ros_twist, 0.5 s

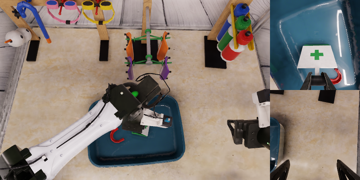R 252 -329 218, 52 6 -85, 10 -100 -1, 87. L 268 -21 109, -5 -23 -97, -98 20 0, 23. Camera 154 -4 754, 34 1 -94, 2 -100 0

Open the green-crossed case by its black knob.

right_twist: {linear: {x: 0.000, y: 0.000, z: 0.000}, angular: {x: 0.00, y: 0.00, z: 0.00}}
right_gripper: {position: 0.088}
left_twist: {linear: {x: -0.009, y: -0.039, z: 0.004}, angular: {x: -0.09, y: 0.02, z: 0.00}}
left_gripper: {position: 0.010}
